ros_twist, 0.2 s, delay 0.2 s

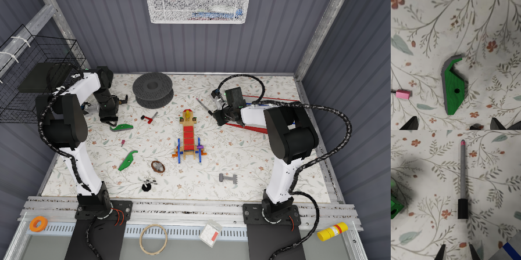R 420 -117 48, 53 41 -74, 60 -80 -1, 22. L 371 334 78, 3 4 -100, 99 16 4, 70. Camera -189 -47 818, 56 3 -83, 3 -100 -1

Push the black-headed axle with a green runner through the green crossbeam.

right_twist: {linear: {x: 0.008, y: 0.008, z: -0.023}, angular: {x: 0.00, y: 0.00, z: 0.00}}
right_gripper: {position: 0.021}
left_twist: {linear: {x: -0.004, y: 0.001, z: -0.030}, angular: {x: 0.01, y: -0.02, z: 0.02}}
left_gripper: {position: 0.071}
